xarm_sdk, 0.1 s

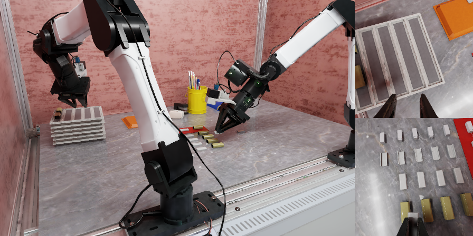R 261 18 59, 17 61 -78, 96 -28 -1, 13. L 473 417 139, 49 -25 -84, -44 -90 1, 33. Camera -370 485 360, 85 -42 -32, -44 -90 0
right.set_servo_cartesian([260.7, 17.7, 59.1, -179.0, -39.1, 73.1])
right.set_gripper_position(117)
left.set_servo_cartesian([473.1, 416.8, 139.3, 179.3, -33.2, -26.0])
left.set_gripper_position(295)

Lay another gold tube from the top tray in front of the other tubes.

right.set_servo_cartesian([246.7, 45.0, 61.8, -179.7, -39.5, 74.5])
right.set_gripper_position(61)
left.set_servo_cartesian([506.4, 452.6, 146.7, 180.0, -32.4, -16.8])
left.set_gripper_position(307)
